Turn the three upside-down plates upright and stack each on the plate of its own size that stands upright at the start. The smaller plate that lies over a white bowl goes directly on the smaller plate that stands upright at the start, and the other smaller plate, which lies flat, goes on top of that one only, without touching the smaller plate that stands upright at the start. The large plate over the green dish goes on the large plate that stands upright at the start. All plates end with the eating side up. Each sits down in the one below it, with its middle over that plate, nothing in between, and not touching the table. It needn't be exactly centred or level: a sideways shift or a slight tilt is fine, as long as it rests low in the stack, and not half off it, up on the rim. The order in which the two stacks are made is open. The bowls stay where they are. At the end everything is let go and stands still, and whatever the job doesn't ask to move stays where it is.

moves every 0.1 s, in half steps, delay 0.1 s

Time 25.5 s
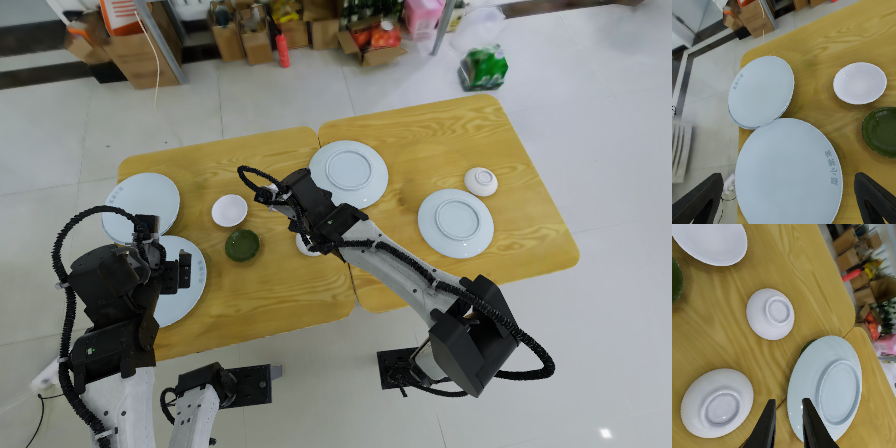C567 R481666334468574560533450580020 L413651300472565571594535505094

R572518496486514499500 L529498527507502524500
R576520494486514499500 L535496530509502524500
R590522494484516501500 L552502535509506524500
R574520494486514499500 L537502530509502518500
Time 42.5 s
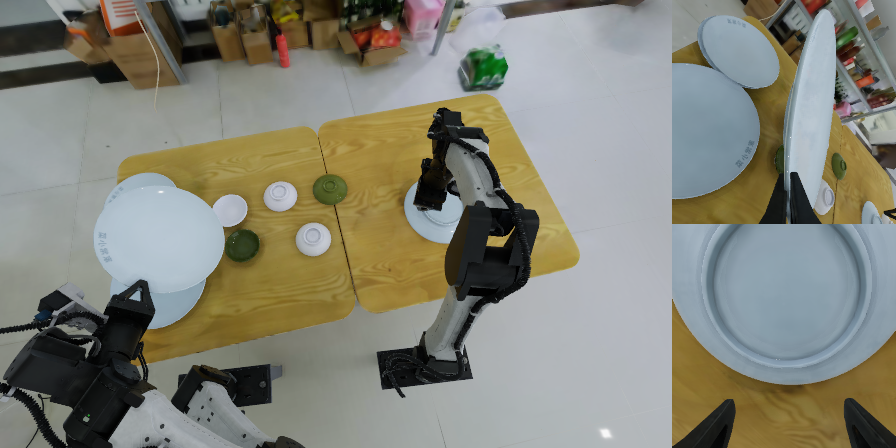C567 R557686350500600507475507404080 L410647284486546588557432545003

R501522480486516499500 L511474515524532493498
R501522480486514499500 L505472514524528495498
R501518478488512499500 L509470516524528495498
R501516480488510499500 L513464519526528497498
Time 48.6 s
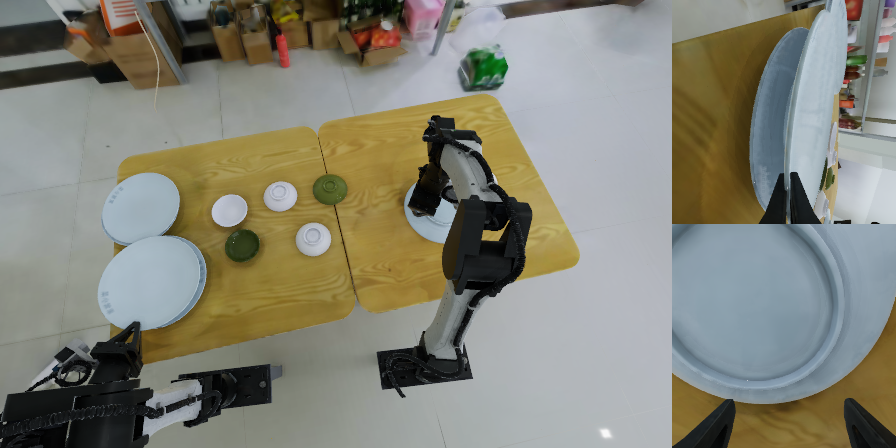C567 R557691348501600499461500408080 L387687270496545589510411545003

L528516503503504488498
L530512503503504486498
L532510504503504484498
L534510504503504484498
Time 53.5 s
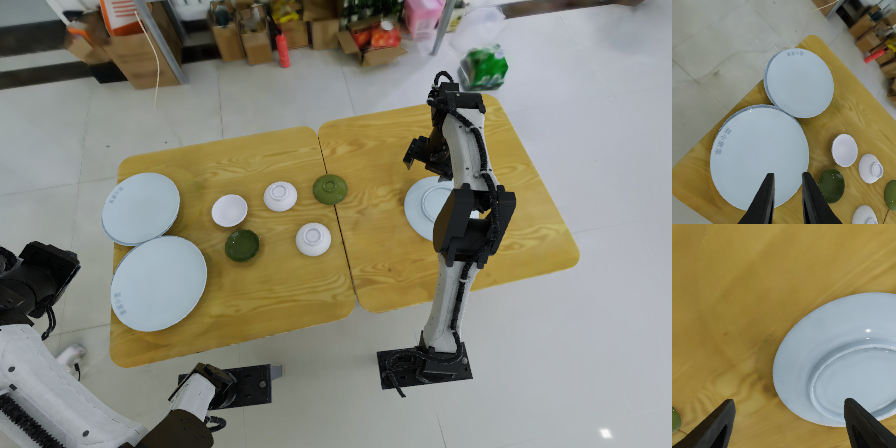C567 R557682364500600504592502461080 L384634291471576559557464574020

R511544519492440500500 L437464485494474532500
R511546519492440500500 L441464487497476530500
R511548517492438500500 L444468489499478528500
R511550517492438500500 L452476492497482524500
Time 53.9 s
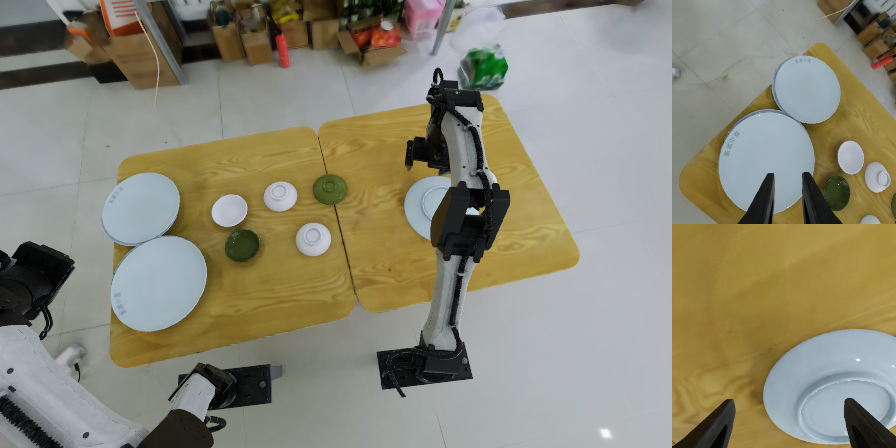C567 R558684366500600504599501489080 L381632290465575556555468577020

R511552515492438500500 L462484492497486518500
R509554512492442500500 L472488493497490514500
R508554508492446500500 L480494495498494510500
R508548506492456502500 L488498495498496506500
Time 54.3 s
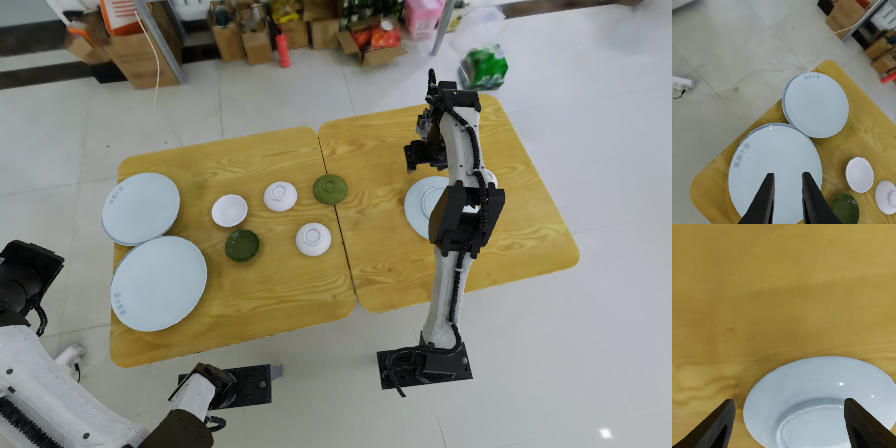C567 R558687368500600503599500517080 L376630289457572554553472580020

R508548506494458502500 L496500498
R508550508494458502500
R508552506494460502500 L502504500
R506552506494472502500 L504504500
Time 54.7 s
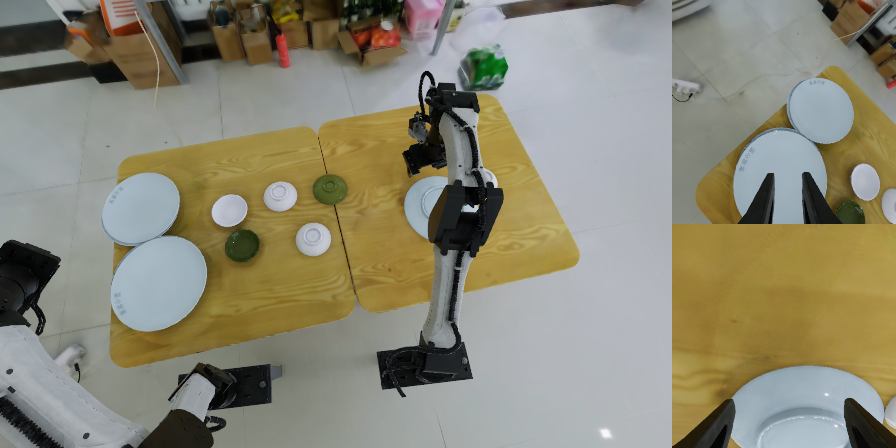C567 R559688368500600502593500537080 L375629289454571552552474581020

R506548506496482502500 L504504500
R506546506496490502500 L504504500
R506546508496494502500 L504504500
R505540510 L504504500
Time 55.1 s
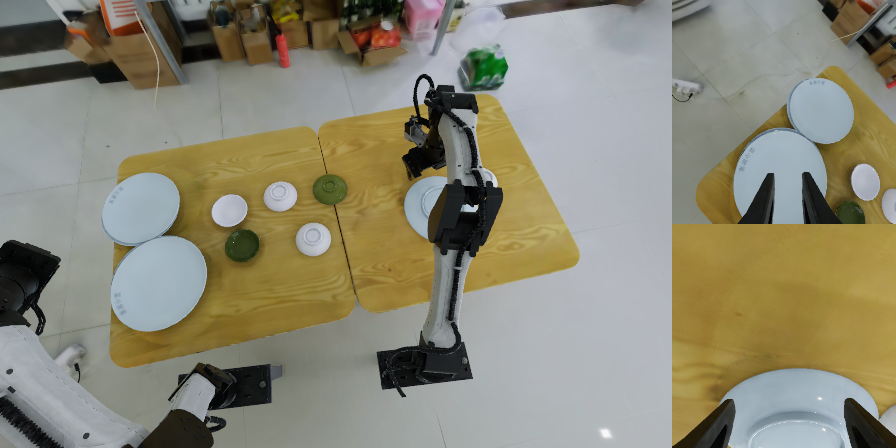C567 R559689367499600501589500545080 L375629289454571552552474581020

R505540512 L504504500
R505536510 L504504500
R504524510 L504504500
R502508508 L502504500
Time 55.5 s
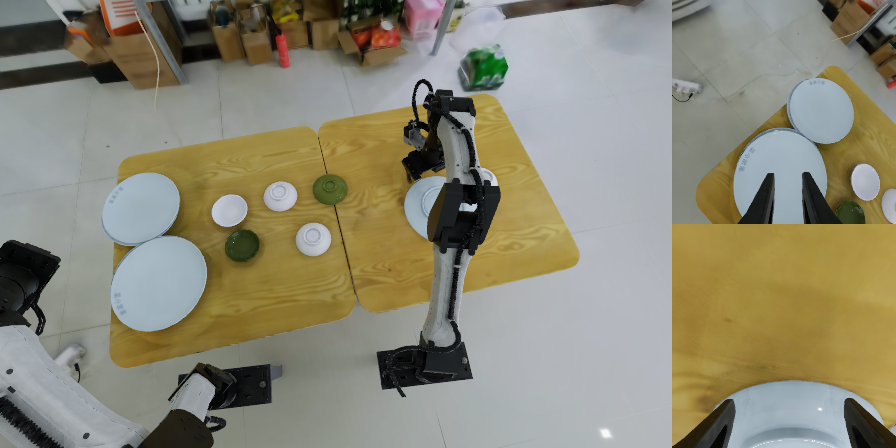C567 R560694368499600499589501546080 L375629289454571552552474581020

R498496506 L502504500
R498492506 L502504500
R498494502 L502504500
R498494502
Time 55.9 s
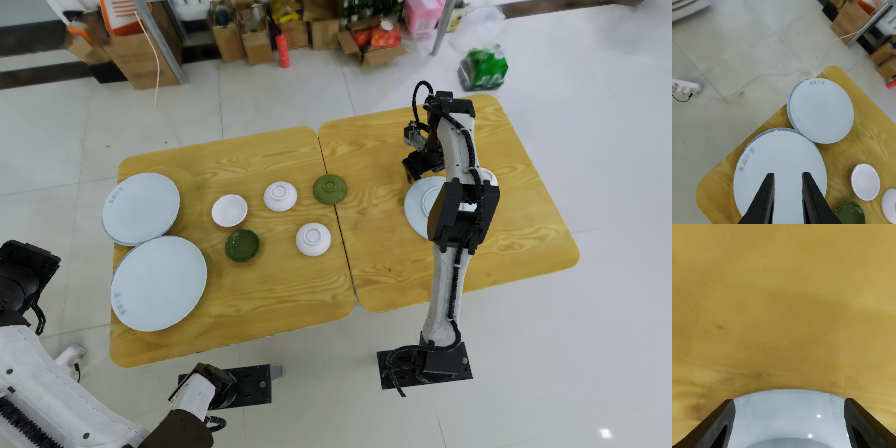C567 R560695369499600499589501546080 L375629289454571552552474581020

R498496500 L502504500
R498496500
R498496500
R498496500
R498496500
R498496500
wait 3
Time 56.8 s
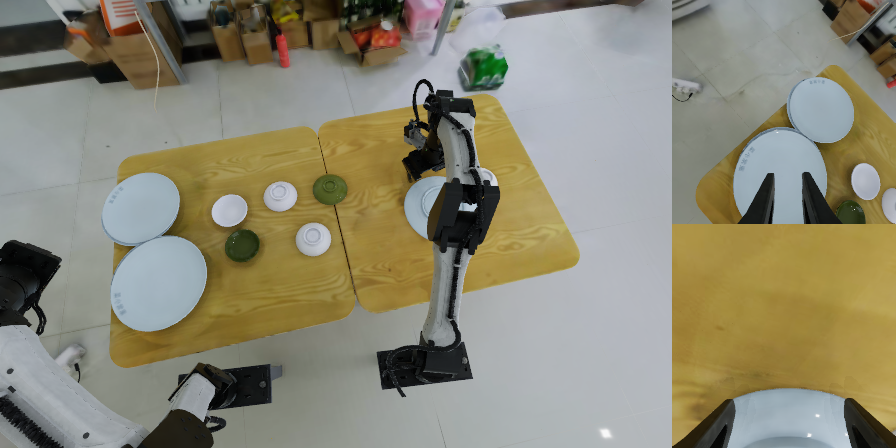C567 R560695369499600500589501546080 L375629289454572552552474581020

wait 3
R500512496
R500526496
R502530490
R507524486
R509506486
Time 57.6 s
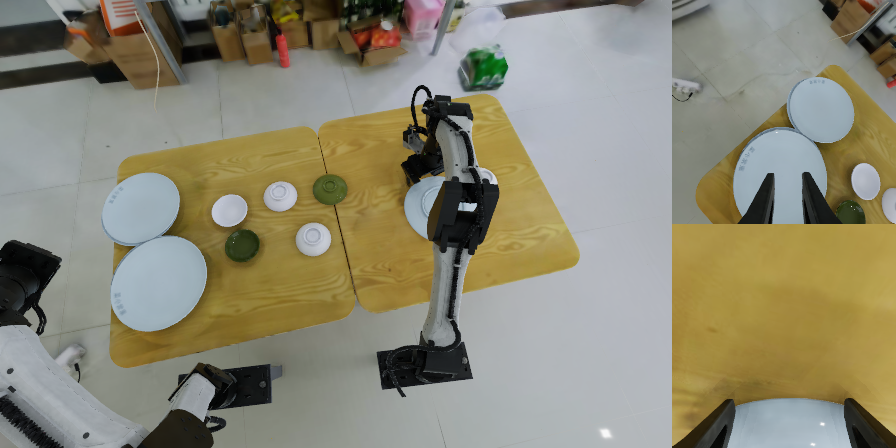C567 R560699368499600498589502546080 L375630289454572552552474581020

R511500475504498500500
R512498459500492500500
R513498447498484500500
R517498435498478500500
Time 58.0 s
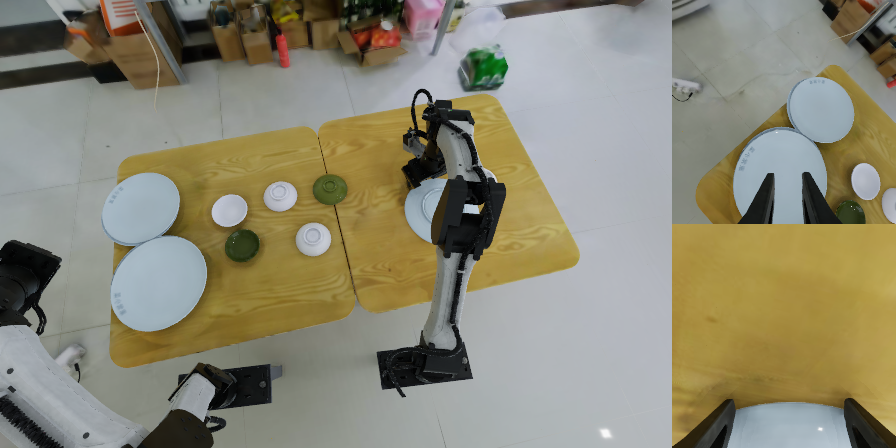C567 R560699365500600501588500548080 L375630289454572552552474581020

R524498429498476502500
R532500423498474502500
R540502426498472500500
R546504426498472500500
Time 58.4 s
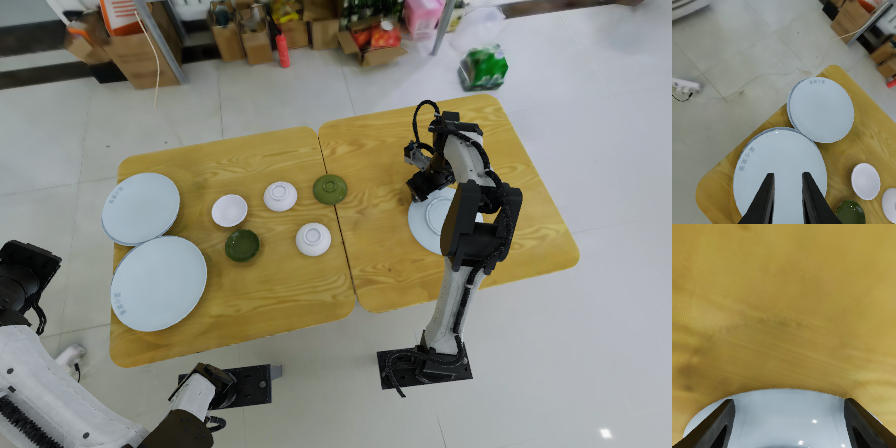C567 R562698356499600501583501556080 L375630289454572552552474581020

R550506426498470498500
R556510427498470498500
R560512427496470496500
R566514429496470494500
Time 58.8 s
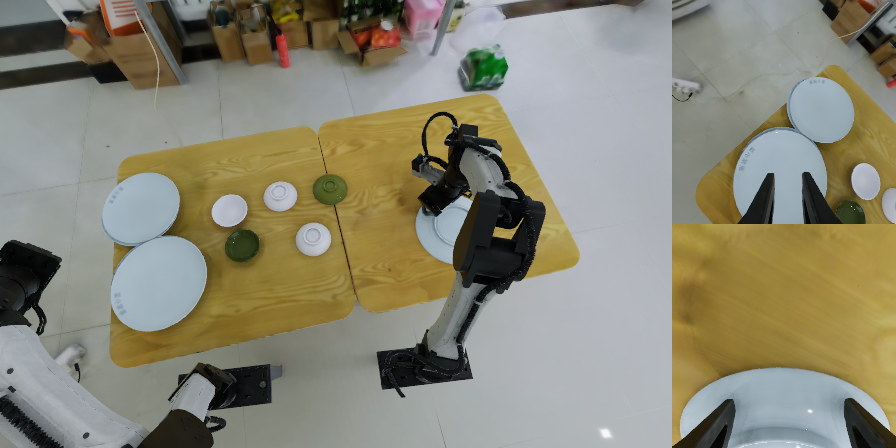C567 R568697346495600502575502567080 L375630289454572552552474581020

R567516431496468492500
R574518430494468492500
R576520430493468490500
R580522428493468490500
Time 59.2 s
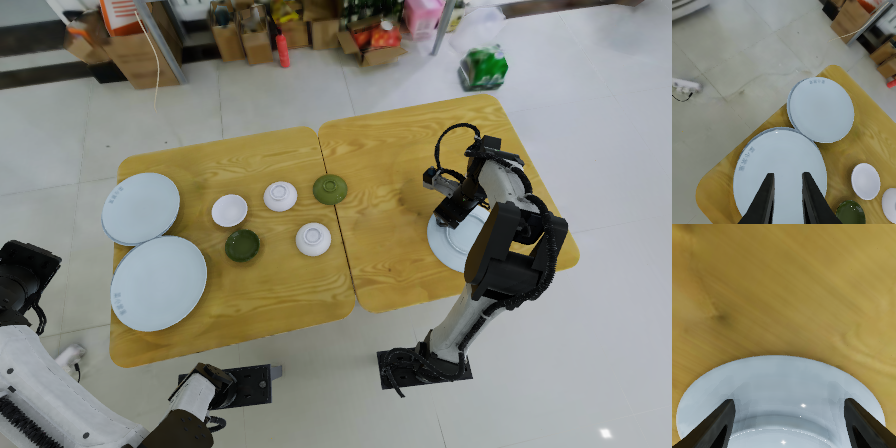C567 R576695338493600504566501575080 L375630289454572552552474581020

R582526426491468488500
R500500500500500500500
R500500500500500500500
R494502506
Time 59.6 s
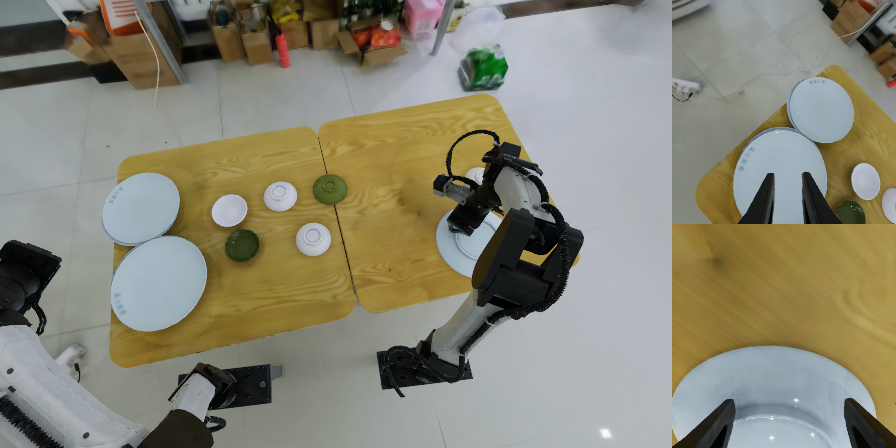C567 R582694335493600506562500579080 L375630289454572552552474581020

R496506500
R496508498
R498508498
R491508486494490498481
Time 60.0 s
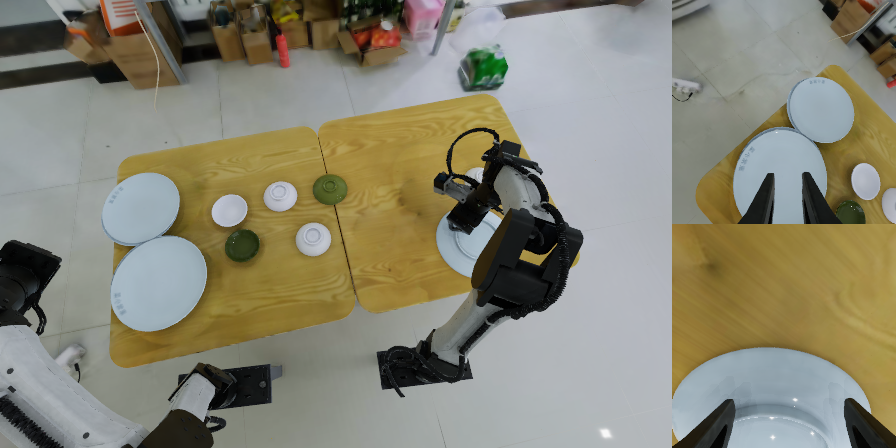C567 R582694336494600506562499578080 L375630289454572552552474581020

R485510473492480494481
R480510461490470494489
R476510451488462491500
R481504447491458490500
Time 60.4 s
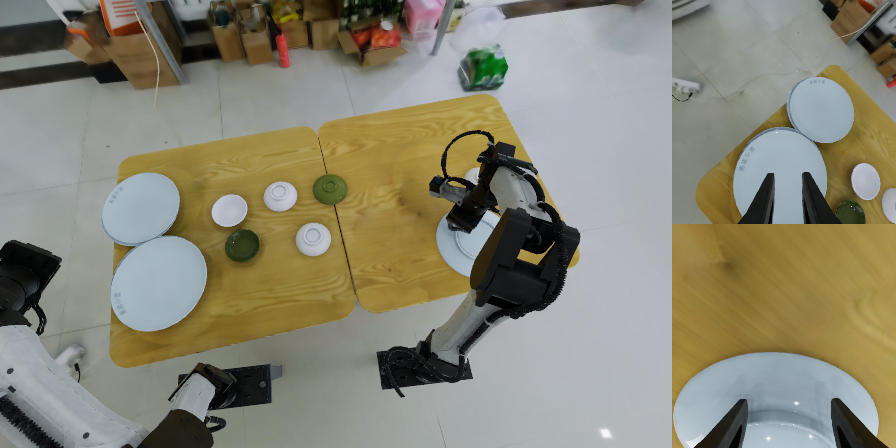C567 R580695335494600504558500581061 L375630289454572552552474581020

R487502445491458488500
R502502456493468490500
R514504469496478492500
R523504471496488494500
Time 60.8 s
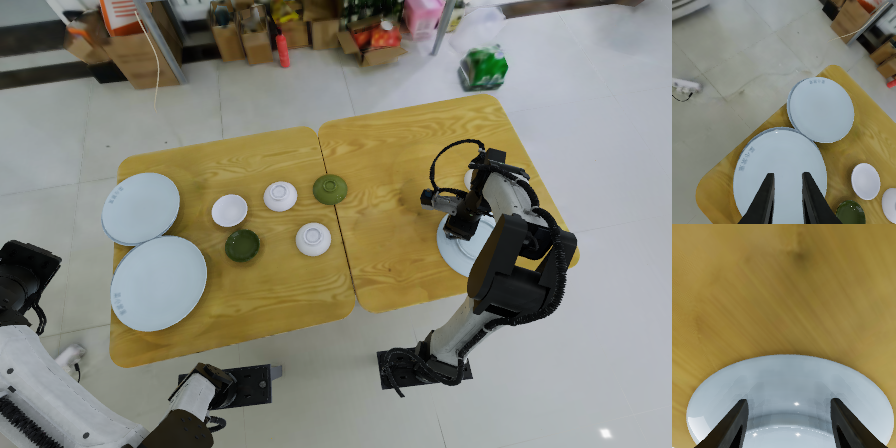C567 R577695329496600500543502590060 L375630289454572552552474581020

R530504469496492494500
R544504468496494494500
R556504463496496494500
R564506461496496494500
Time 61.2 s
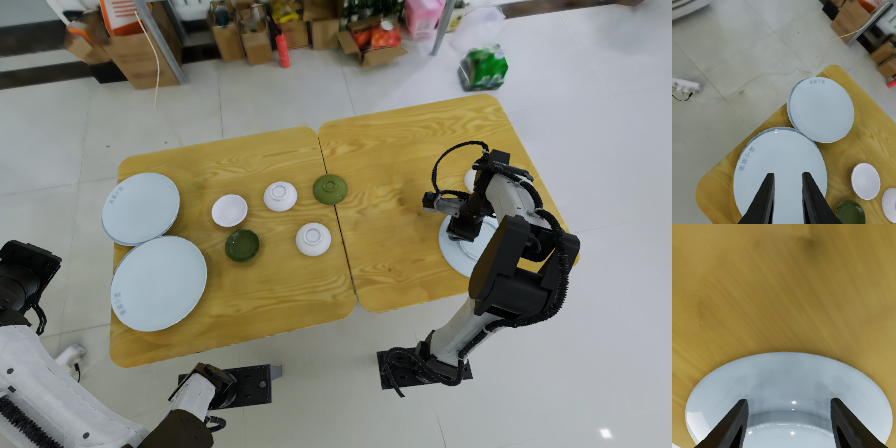C567 R579695328496600500539502592060 L375630289454572552552474581020

R566508459496496494500
R566510461494496492500
R566510461494496492500
R566512461494496492500
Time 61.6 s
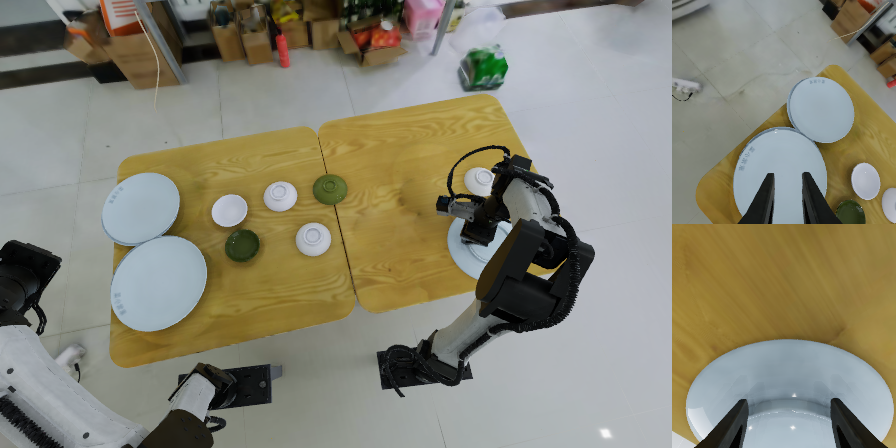C567 R586694325495600501539501592060 L375630289454572552552474581020

R570514461492496492500
R572516462492496492500
R570518461492496492500
R568520463492496494500
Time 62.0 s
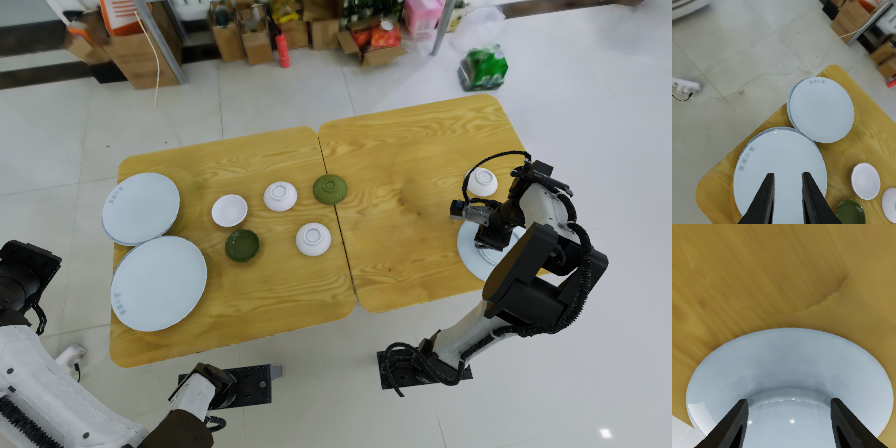C567 R595693322497600502540500592060 L375630289454572552552474581020

R562520467492494496500
R560520471492494496500
R554520471492494498500
R541520474494494498500
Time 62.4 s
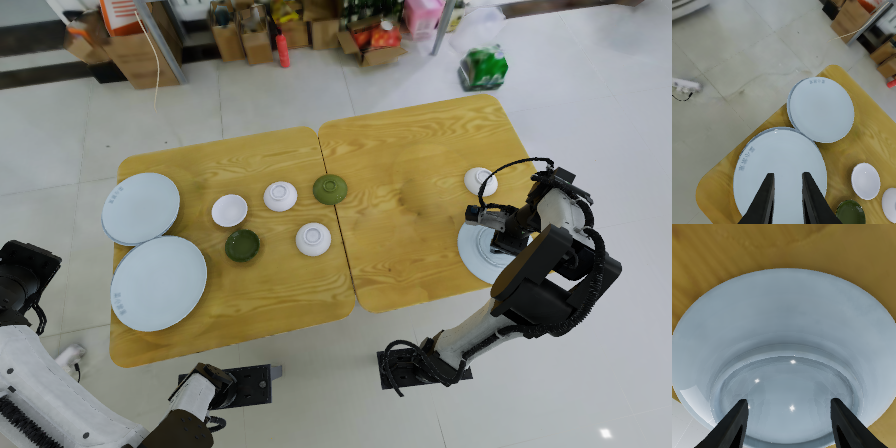C567 R604693319498600502540499592060 L375630289454572552552474581020

R535520476494496500500
R531520478494496500500
R531520480494496500500
R529520477494496500500
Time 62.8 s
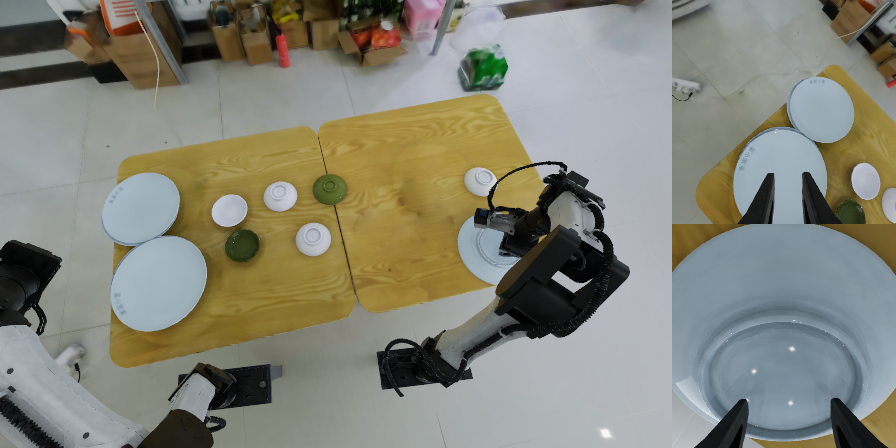C567 R609693317499600502539499592060 L375630289454572552552474581020

R521520481494496500500
R521520481494496500500
R521520481494498500500
R525520479494498500500
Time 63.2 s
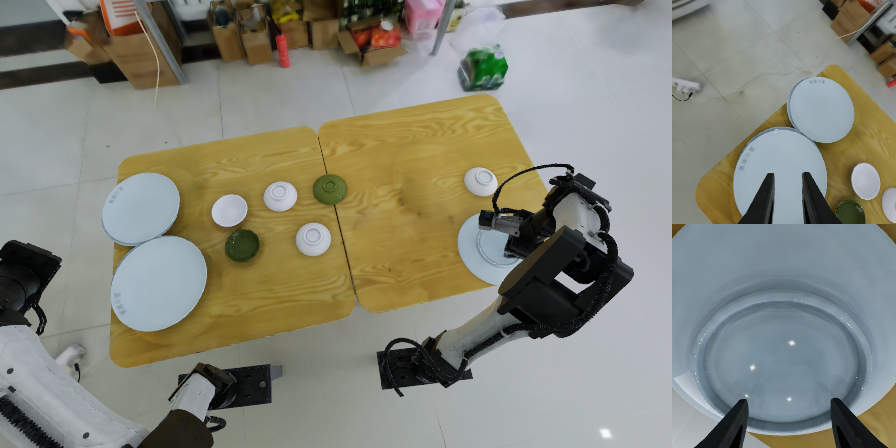C567 R611693316499600501538499592060 L375630289454572552552474581020

R523520481494498500500
R517520483494498500500
R511520485494498502500
R509520486494498502500
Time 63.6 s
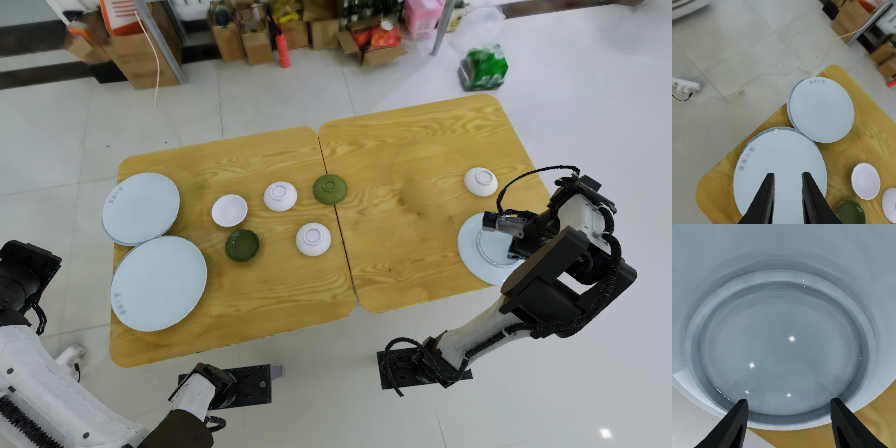C567 R613693315499600501538499592060 L375630289454572552552474581020

R509520486494498502500
R507520486494498502500
R507520484494500500500
R507520486494500500500
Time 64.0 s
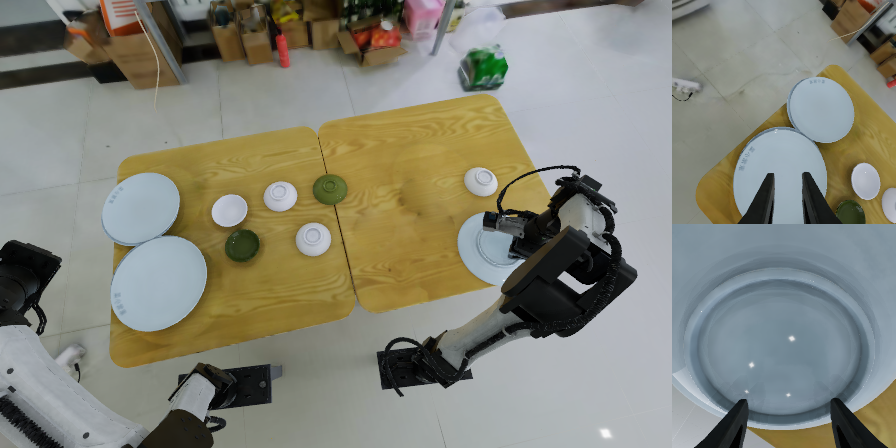C567 R613693316499600501538499593060 L375630289454572552552474581020

R507520486494500500500
R501498488494500500510
R496476490494500500510
R468476500494500502506
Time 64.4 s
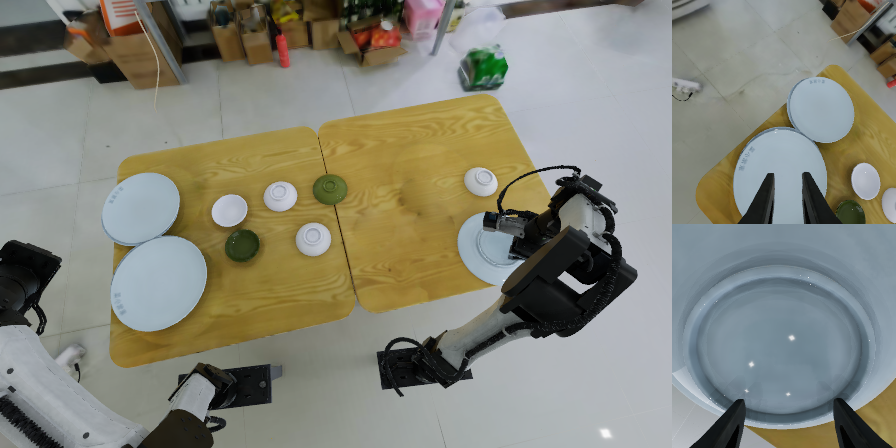C567 R614693315500600501538499593067 L375630289454572552552474581020

R437480511
R427484512
R409486518
R405484515498502502500
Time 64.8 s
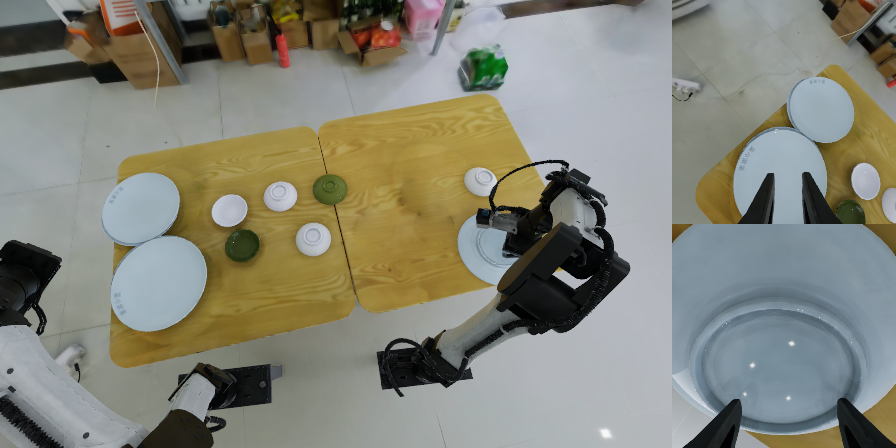C567 R609693318500600499536501593070 L375630289454572552552474581020

R413484510
R409486516
R407488517
R413488514502504504500
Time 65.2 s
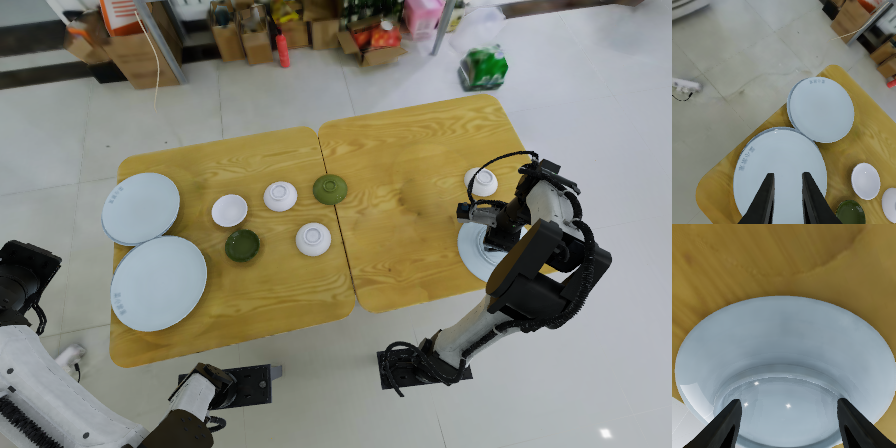C567 R598693322501600497535503594070 L375630289454572552552474581020

R413492516504504504500
R421492516506506504500
R429490521508506502500
R445484519510506502500
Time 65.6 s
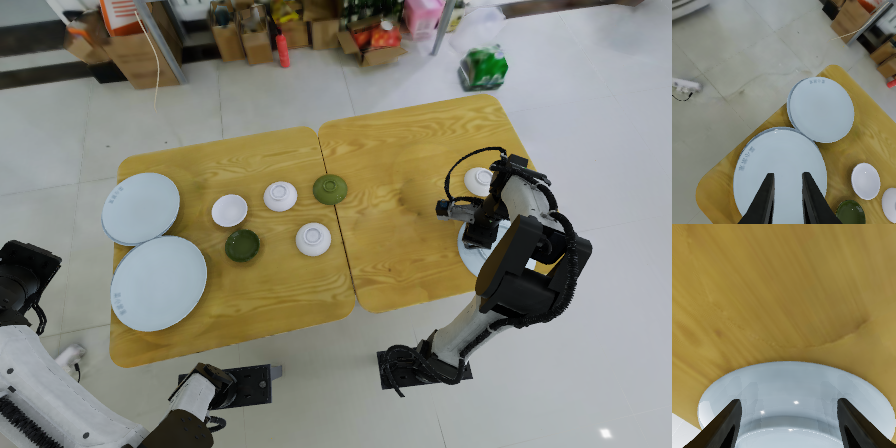C567 R588695323500600494534506594070 L375630289454572552552474581020

R463494514510506502500
R476504509510506502500
R480510507508504502500
R480510507508504502500
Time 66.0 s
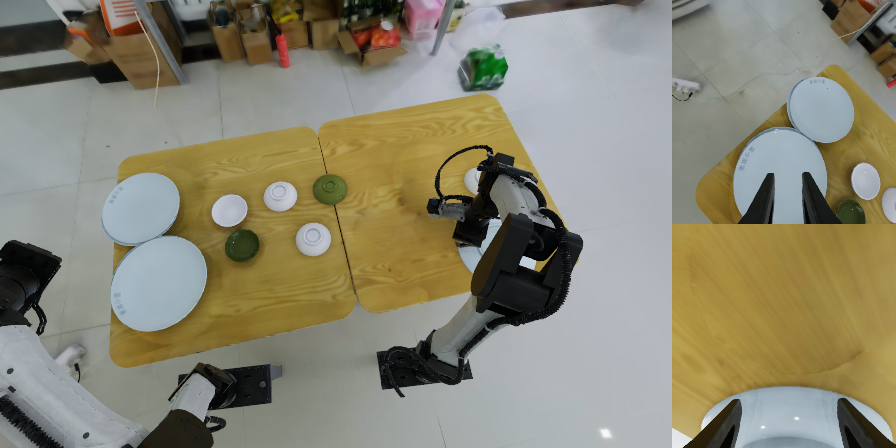C567 R583697325501600494536505593070 L375630289454572552552474581020

R480504509508502502500
R480508507506502504500
R480510505506500504500
R480512503506500504500
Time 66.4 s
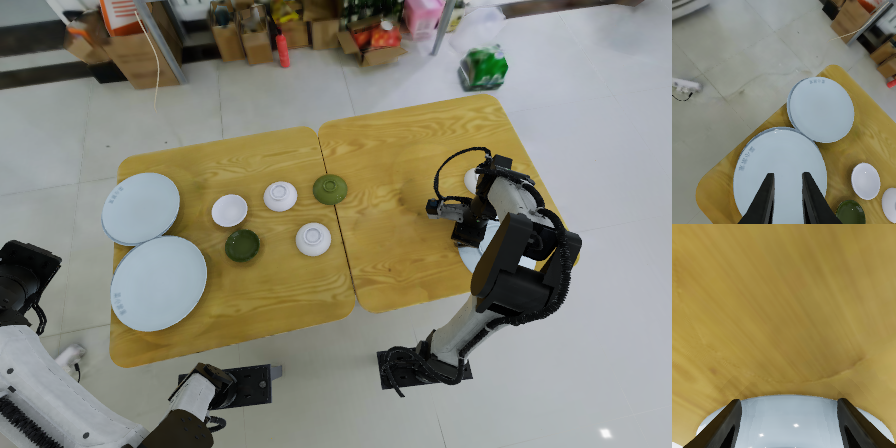C567 R583698326502600496536503593070 L375630289454572552552474581020

R480514501
R480516499
R480512497
R480512497
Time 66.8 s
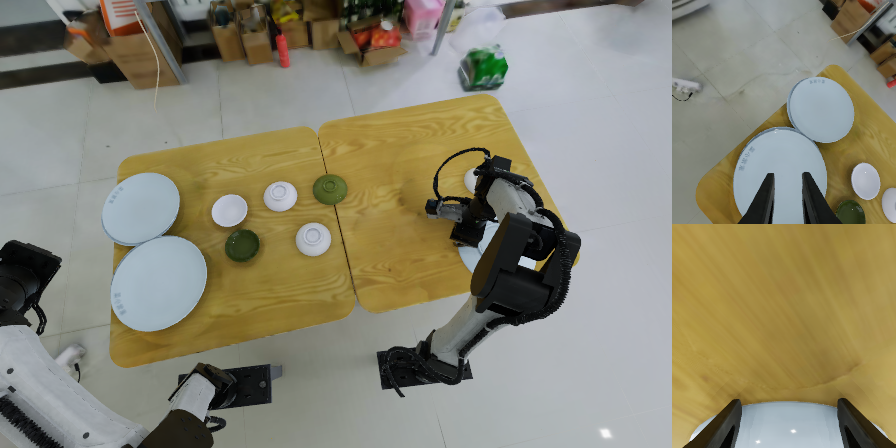C567 R583699327502600498536501593070 L375630289454572552552474581020

R480512497
R480512497
R480512497
R480512497
R480512497
R480512497
R482508495
R482506495
R482510495
R482514495
R488514493
R496514490
R505514486
R511514483
R525514477
R537512472
R548512468
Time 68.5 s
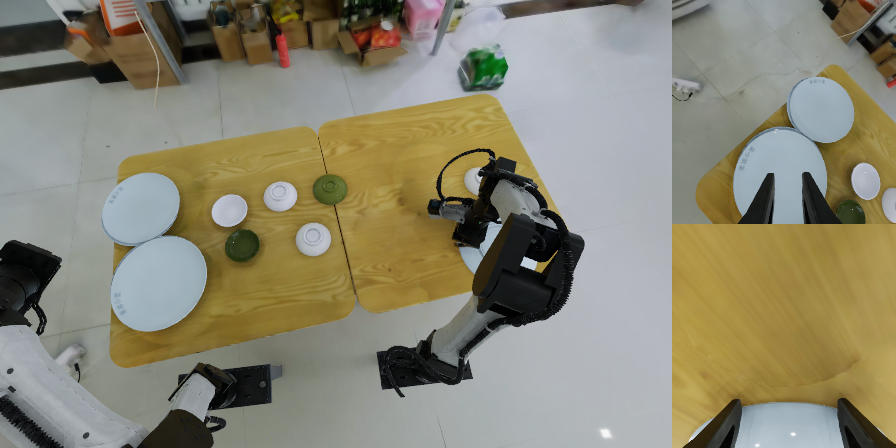C567 R584699326498600500536501593070 L375630289454572552552474581020

R552512465
R548512464
R548512466494498498500
R548512466494498498500
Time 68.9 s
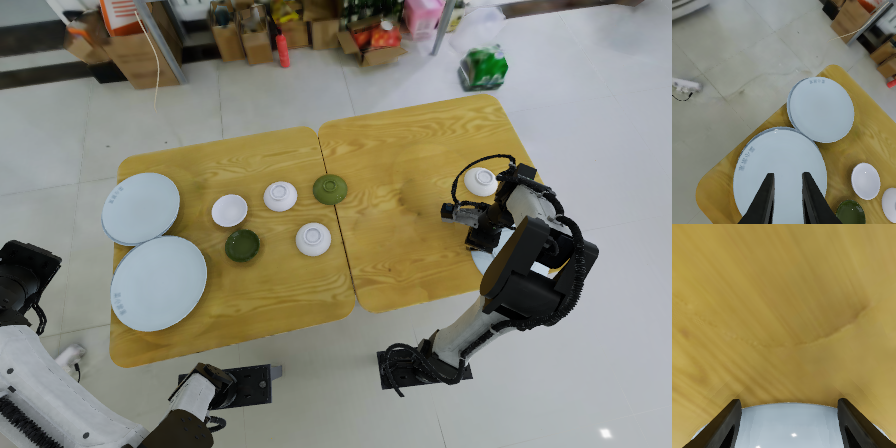C567 R592699323498600501537500593070 L375630289454572552552474581020

R550512466494498496500
R537512472492498496500
R533512476492496496500
R531512478492496498500
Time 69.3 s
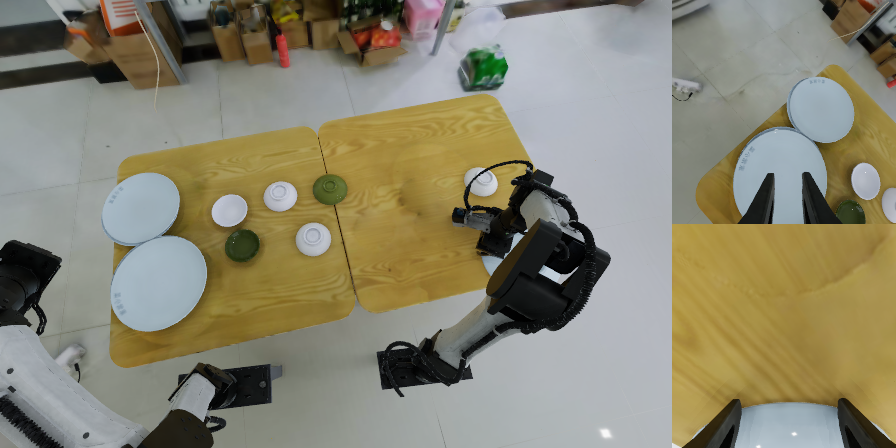C567 R598699321498600502538499593070 L375630289454572552552474581020

R531512478494498498500
R531512476494498498500
R527512477494498496500
R525512479494498496500
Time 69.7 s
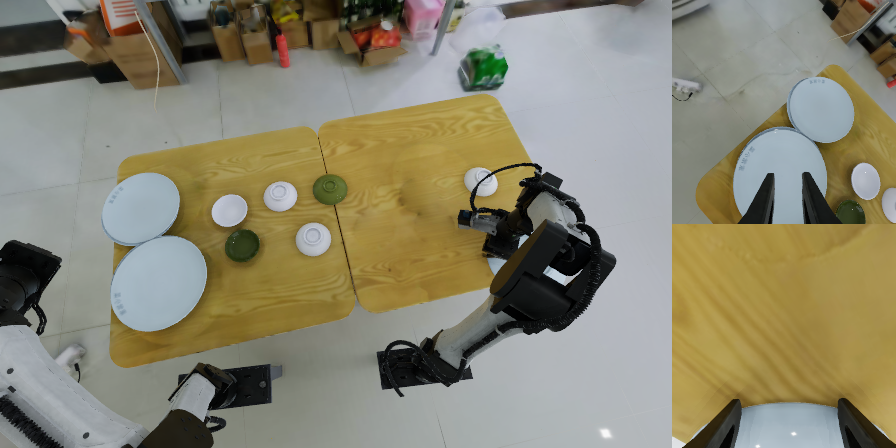C567 R601699319498600501537500593070 L375630289454572552552474581020

R525512479494500498500
R525512481494500498500
R521512483494500498500
R513512485494500498500
